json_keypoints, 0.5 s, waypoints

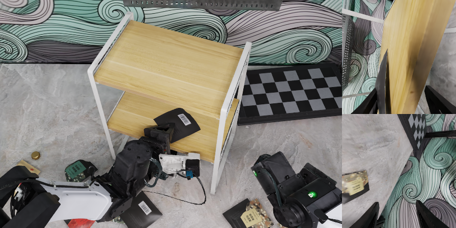R 235 -308 172, 55 -53 -64, 46 -44 77, 59. L 375 -4 138, 81 -51 -29, -39 -8 -92, 72. Camera -126 0 924, 59 0 -81, 0 -100 0
{"right": {"points": [168.1, -244.7, 249.1, 216.3, -290.5, 141.6, 253.1, -325.6, 202.3]}, "left": {"points": [277.4, 56.8, 173.7, 356.7, -7.8, 95.9, 392.4, -0.3, 180.8]}}

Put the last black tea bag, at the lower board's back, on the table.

{"right": {"points": [168.1, -244.6, 249.1, 216.0, -290.2, 141.2, 253.4, -325.9, 202.8]}, "left": {"points": [235.3, 76.3, 156.8, 311.4, 14.1, 73.9, 349.7, 17.7, 157.6]}}
